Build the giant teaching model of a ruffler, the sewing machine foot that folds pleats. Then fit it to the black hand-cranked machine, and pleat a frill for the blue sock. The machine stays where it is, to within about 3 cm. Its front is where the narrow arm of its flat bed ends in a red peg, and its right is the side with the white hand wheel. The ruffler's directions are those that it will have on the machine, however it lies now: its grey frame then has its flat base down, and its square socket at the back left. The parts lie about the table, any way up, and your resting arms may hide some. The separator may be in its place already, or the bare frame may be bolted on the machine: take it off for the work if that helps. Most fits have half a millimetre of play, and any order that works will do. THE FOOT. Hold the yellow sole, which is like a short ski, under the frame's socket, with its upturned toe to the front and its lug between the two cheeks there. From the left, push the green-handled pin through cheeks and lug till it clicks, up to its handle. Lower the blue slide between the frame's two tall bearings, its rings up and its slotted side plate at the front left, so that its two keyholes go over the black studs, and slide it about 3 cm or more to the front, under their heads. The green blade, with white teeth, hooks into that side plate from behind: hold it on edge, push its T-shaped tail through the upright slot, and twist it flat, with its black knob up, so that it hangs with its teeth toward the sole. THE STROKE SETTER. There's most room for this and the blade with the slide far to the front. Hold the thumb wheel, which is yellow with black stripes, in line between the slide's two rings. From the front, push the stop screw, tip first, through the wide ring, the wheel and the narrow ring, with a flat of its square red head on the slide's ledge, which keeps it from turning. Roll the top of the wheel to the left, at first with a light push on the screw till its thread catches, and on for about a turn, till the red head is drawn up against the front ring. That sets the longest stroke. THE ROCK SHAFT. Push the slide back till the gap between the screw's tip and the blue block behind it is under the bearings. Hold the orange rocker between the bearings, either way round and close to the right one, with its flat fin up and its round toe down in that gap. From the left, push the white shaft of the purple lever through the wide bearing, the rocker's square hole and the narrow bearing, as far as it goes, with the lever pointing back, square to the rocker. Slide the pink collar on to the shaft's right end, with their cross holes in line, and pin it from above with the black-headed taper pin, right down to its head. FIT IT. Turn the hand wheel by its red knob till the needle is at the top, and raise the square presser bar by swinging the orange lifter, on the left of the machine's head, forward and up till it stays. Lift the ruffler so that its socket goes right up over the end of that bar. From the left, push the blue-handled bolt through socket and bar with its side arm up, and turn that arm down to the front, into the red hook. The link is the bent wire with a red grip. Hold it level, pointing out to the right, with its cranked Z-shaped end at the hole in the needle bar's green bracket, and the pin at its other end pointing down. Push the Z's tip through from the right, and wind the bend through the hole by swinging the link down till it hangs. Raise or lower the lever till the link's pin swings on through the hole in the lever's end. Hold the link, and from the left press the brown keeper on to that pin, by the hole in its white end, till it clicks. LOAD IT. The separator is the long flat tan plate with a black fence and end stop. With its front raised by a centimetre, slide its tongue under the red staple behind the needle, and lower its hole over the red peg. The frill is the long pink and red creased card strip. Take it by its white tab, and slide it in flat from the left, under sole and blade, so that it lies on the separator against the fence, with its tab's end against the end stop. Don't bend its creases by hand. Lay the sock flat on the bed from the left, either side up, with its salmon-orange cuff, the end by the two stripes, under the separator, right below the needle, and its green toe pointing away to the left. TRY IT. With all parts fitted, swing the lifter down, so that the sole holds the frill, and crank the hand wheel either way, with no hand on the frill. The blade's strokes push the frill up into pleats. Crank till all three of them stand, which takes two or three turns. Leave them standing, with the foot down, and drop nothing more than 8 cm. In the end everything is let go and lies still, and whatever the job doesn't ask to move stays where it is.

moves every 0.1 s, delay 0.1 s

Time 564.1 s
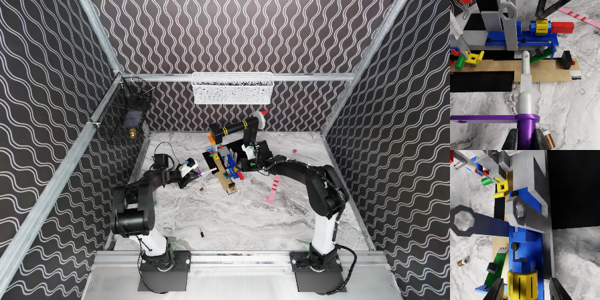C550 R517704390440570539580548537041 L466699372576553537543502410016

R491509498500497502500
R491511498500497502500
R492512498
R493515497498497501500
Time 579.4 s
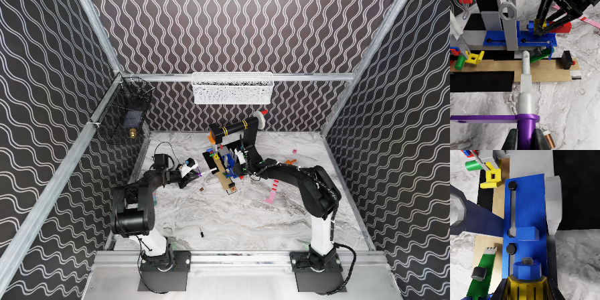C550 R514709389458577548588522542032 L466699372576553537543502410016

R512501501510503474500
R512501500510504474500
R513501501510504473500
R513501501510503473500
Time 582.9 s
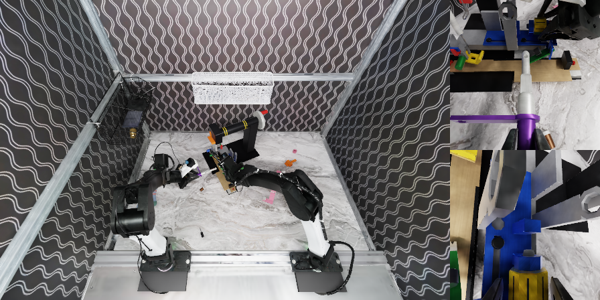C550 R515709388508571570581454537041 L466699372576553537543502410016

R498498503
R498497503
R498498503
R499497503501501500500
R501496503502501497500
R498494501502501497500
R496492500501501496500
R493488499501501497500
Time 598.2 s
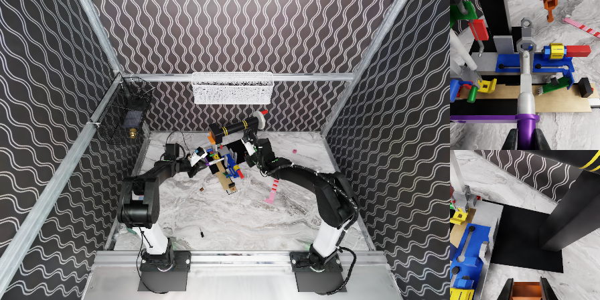C550 R528687401469555577584477550023 L476695384576553539544503410016

R461441489514509534490
R468447490512506528490
R474452490511503521490
R486456498512502517490
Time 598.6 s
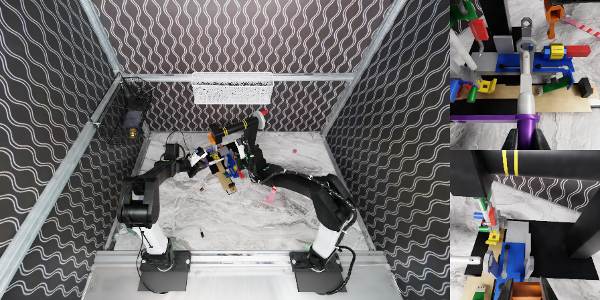C550 R515684395463546581589493545023 L476695384576553539544503410016

R492458504512503515490
R496464509512503513490
R496470511512503512490
R497474509511502511490
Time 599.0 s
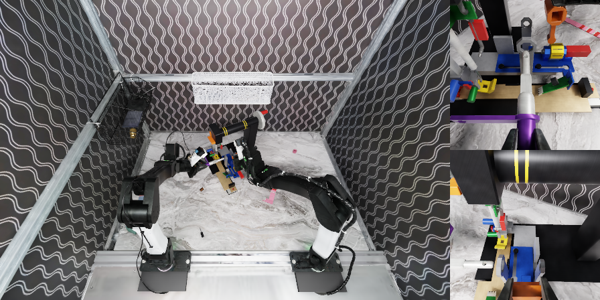C550 R512682394461542582590498544023 L476695384576553539544503410016

R497481509510502509490
R496484509509502509490
R495483509509502509490
R496480508509502509490
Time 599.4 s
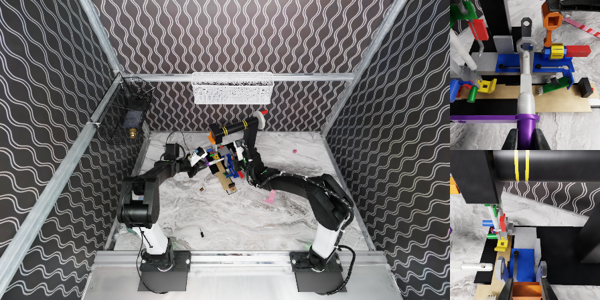C550 R512685394460541582590499544023 L476695384576553539544503410016

R497479507508502508490
R497480507507502507490
R498483506506502507490
R498486506506502506490
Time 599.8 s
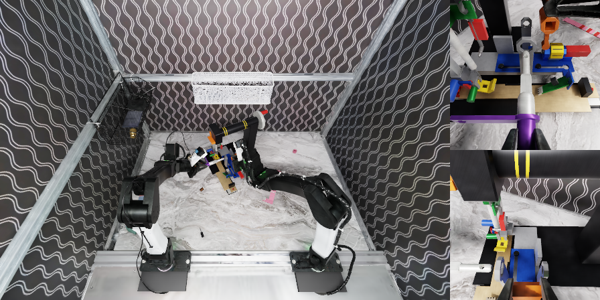C550 R511686395460540583590499544023 L476695384576553539544503410016

R498485506506502506490
R498485505506502506490
R498485505505502506490
R499485504505502506490
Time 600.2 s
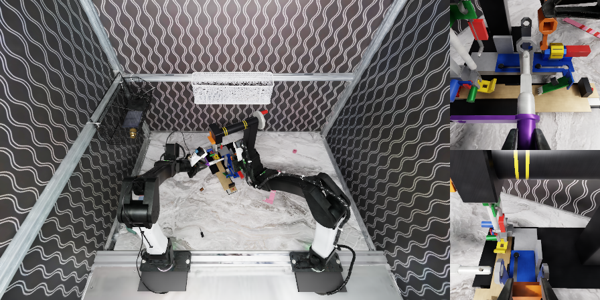C550 R511686395460539583590499543023 L476695384576553539544503410016

R499485505505502505490
R499485504505502505490
R499485504505501505490
R499485504505501505490
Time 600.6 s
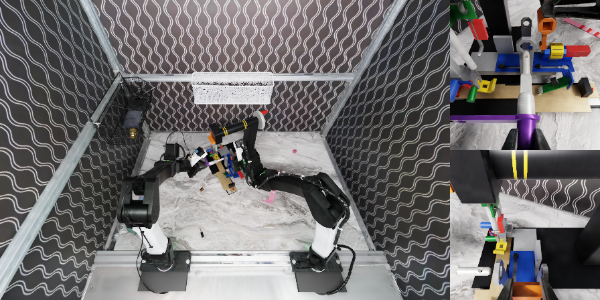C550 R511686395461538584590500543023 L476695384576553539544503410016

R499486503504501504490
R499489502503500503490
R499493501
R500495500
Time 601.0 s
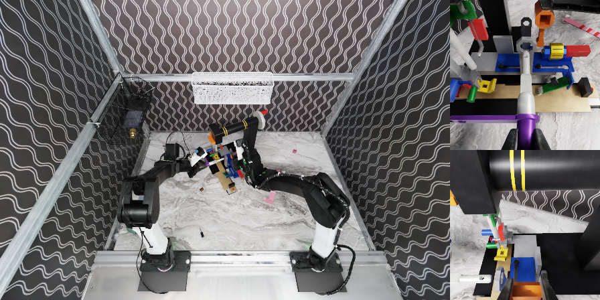C550 R511684396460534585591501542023 L476695384576553539544503410016

R499496499
R500497499
R500497500
R500498499
R499497499
R499498499
R500498499
R500498500
R500498499
R500498499
R500498499
R499502499 L502500501
R499506499 L504500502
R499509499 L505500503500500499490
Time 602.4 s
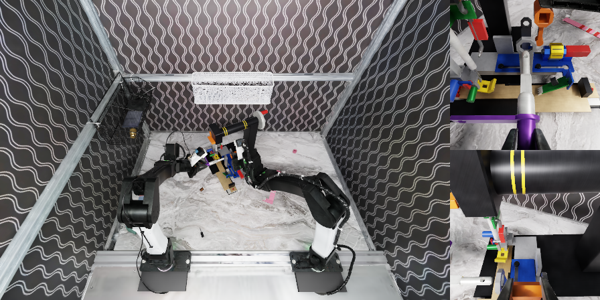C550 R511683396460533585591502542023 L476695384576553539544503410016

R499512500500499500490 L506501504
R498512501 L505500505
R498513501 L505499506
R497515501 L505497507502499499490
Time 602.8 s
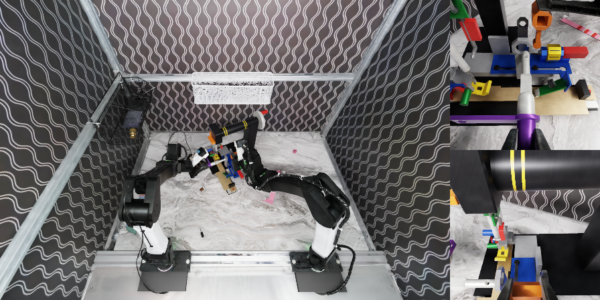C550 R511684396460533585591502542023 L478696384576553537543501410016

R498518501 L506497508503499499490
R498520502 L505497508503499499490
R498523502 L505497508504500499490
R498523501 L505496508504500500490
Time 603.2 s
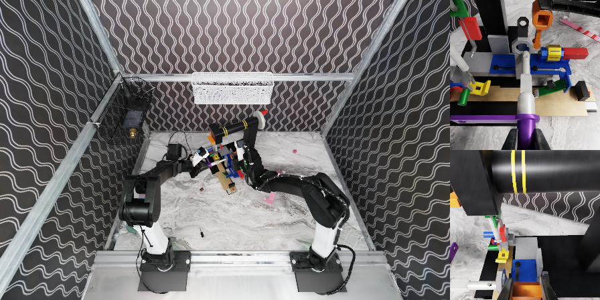C550 R511683396459531586591502542023 L478696384577553537544499410016

R498521501 L505496507505500500490
R498518501 L505496507505500500490
R498516502 L505496507505500500490
R498517502 L504496507505500500490
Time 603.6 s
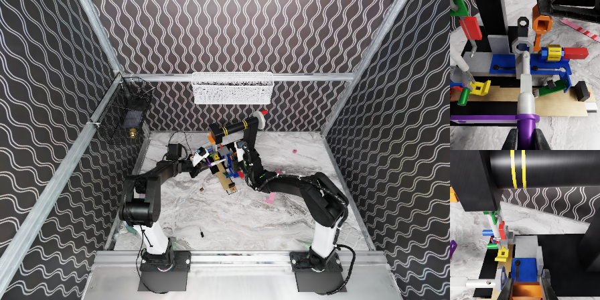C550 R511685396459532586591502542023 L478696384577553537544499410016

R499517502 L504497507504500500490
R499515501 L504497506504500500490
R499509500 L504497506504500500490
R500503500 L504497506504500500490
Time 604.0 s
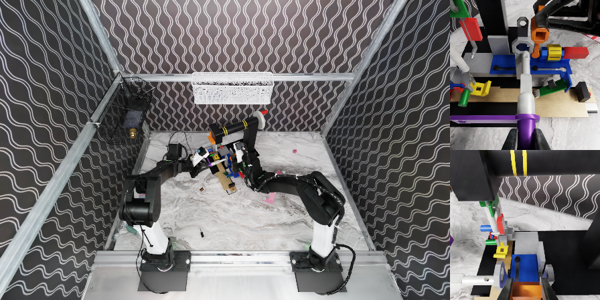C550 R510688396459533585591502542023 L478696384577553537544499410016

L504497506504500500490
L504497506504500500490
L504496506504500500490
L504497506504500500490
L504497506504500500490
L504497506504500500490
L504496506504500500490
R500503501 L500496506504500500490
R500504503499499499490 L497496505504499500490
R499504506 L495495504504499500490
R497501508 L494495504503499500490
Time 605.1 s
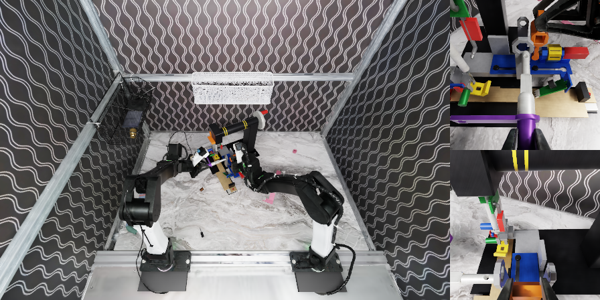C550 R510690396459534585590502543023 L478696384577553537544499410016

R496497511 L494495503503499500490
R495492513 L494495503504499500490
R496489511 L494495503504499500490
R496488512 L494495503503499500490
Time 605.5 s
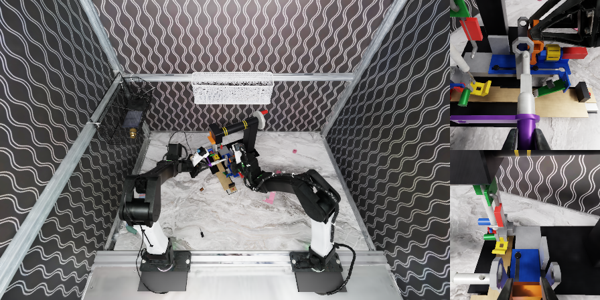C550 R509693398459536584590502544023 L478696384577553537544499410016

R496489512 L494495503503499500490
R497489512 L494495503503499500490
R498489511 L496495503503499500490
R500489510 L497496502
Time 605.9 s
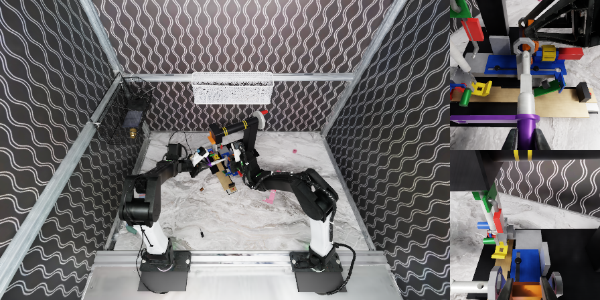C550 R508693399458536584590502544023 L478695385577552538544500410016

R500489509 L497498499
R500489508 L497500497
R500489507 L498501496
R500489507 L498501496
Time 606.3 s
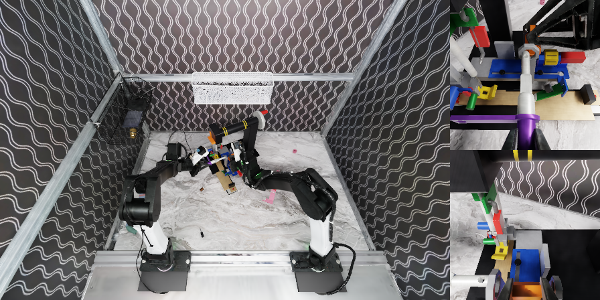C550 R508693400458536583589502545023 L478695386577551539544503410016

R500489507 L499501496
R500490507 L499501496
R501492504 L500501497
R500496502 L501502497
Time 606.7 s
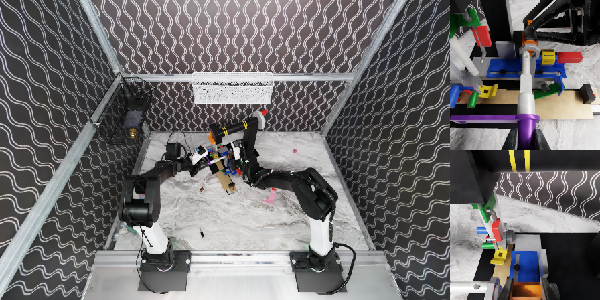C550 R508691401458535584590502544023 L477694385576551540545502411016

L501503497
L501503498
L501502498
hold
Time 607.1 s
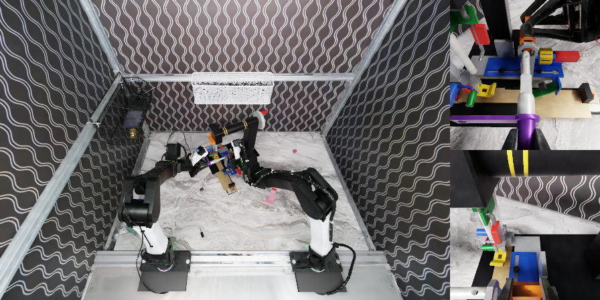C550 R508690402458535584590502544023 L477694385576551539545502411016

hold
L503500500
L504500501500501501490
L504500502
L504500503
L505499504
L506499505
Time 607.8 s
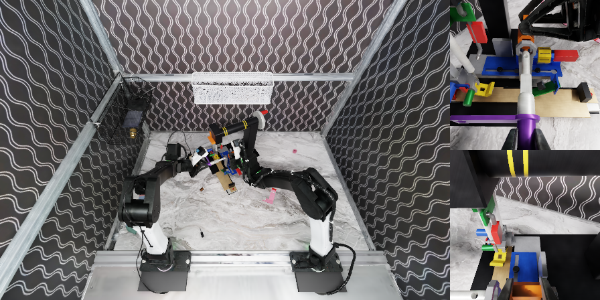C550 R508690402458535584590502544023 L477695384576552539545501411016

L506499506
L506499507
L506499509
L507498510
